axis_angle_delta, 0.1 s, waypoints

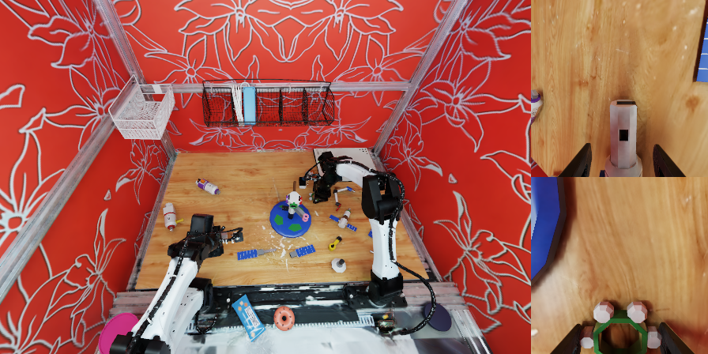R 433 -166 15, 4 26 -97, 99 -16 0, 66. L 203 261 76, 53 -15 -83, -85 -16 -51, 53. Camera -148 96 863, 64 -2 -77, -3 -100 1

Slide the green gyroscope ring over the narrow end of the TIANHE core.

right position: 0.0 0.0 0.0; rotation: 0.51 -0.79 -0.34 0.4; gripper: 2.5
left position: 0.6 -0.2 -1.2; rotation: -0.98 0.17 0.09 0.5; gripper: 5.4
